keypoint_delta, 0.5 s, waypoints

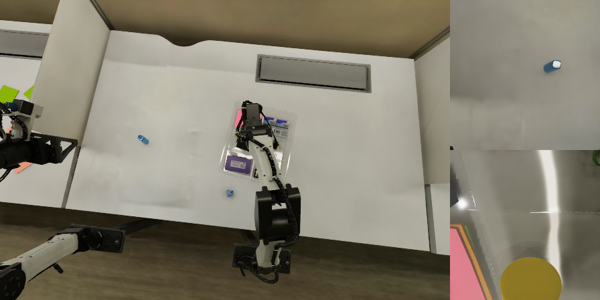R 79 856 240, -7 97 24, -30 21 -93, 23. L -452 585 154, 25 85 47, 97 -18 -19, 90. Camera 883, 0 98 21, 100 0 0

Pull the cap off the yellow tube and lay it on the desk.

R471407467422450552442469567 L597585584589354413708463444
